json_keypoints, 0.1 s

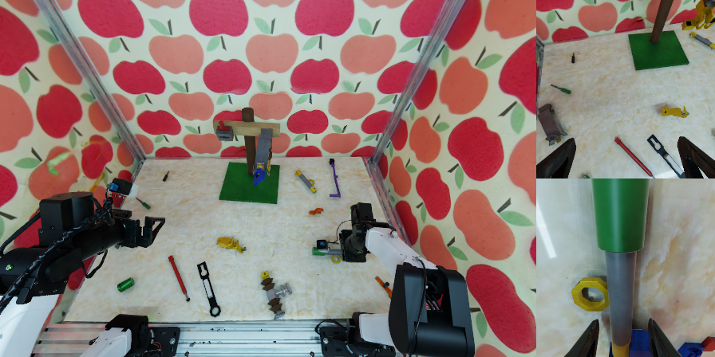R 254 -326 31, 20 0 -98, 98 -4 20, 46. L 236 267 291, 73 -18 -65, -23 -97 1, 96. Camera -59 -56 798, 65 0 -76, 0 -100 0
{"right": {"points": [230.2, -326.3, 148.3, 221.5, -325.1, 24.1, 286.3, -327.5, 37.2]}, "left": {"points": [147.6, 288.7, 369.1, 222.4, 211.0, 291.0, 249.1, 323.5, 290.3]}}

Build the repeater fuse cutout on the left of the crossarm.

{"right": {"points": [229.6, -324.9, 137.5, 220.1, -322.8, 13.5, 284.6, -325.7, 25.9]}, "left": {"points": [147.5, 288.4, 369.1, 222.3, 210.7, 290.9, 249.0, 323.2, 290.2]}}
